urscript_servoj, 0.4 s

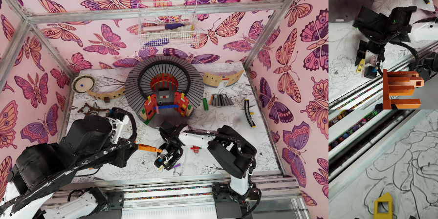R joints 47 115 64 -37 -43 -89, 144 20 23, -50 49 -71, 70 72 0, 43. L joints -49 69 100 -83 8 -35, 152 99 367, 29 -56 -78, -35 -82 46, 5. Camera 25 7 869, 44 -2 -90, -6 -100 -1
servoj([0.8179, 2.0076, 1.1106, -0.6513, -0.7586, -1.5533]) # right
rq_move(136) # right
servoj([-0.8486, 1.2119, 1.7493, -1.4409, 0.1479, -0.6054]) # left
rq_move(240) # left

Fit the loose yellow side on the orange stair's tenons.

servoj([0.8352, 2.0157, 1.0703, -0.5720, -0.7649, -1.5164]) # right
rq_move(132) # right
rq_move(255) # left
